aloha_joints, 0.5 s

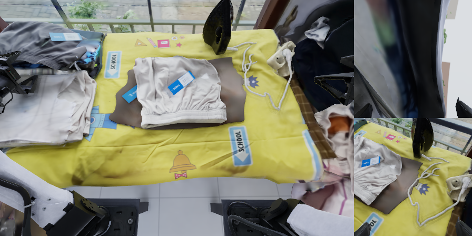R joints -42 84 77 -64 -54 -65, 313 -329 252, 70 47 -54, 55 -83 -2, 92. L joints 48 133 82 23 55 -67, 472 547 78, 95 -17 -27, 27 -4 96, 91. Camera 56 14 562, 41 1 -91, 1 -100 -1
[0.841, 2.320, 1.423, 0.408, 0.957, -1.176, 0.99, -0.739, 1.460, 1.347, -1.114, -0.949, -1.127, 1.00]

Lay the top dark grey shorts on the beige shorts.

[0.810, 2.350, 1.454, 0.405, 0.916, -1.195, 0.53, -0.739, 1.460, 1.347, -1.114, -0.949, -1.127, 1.00]
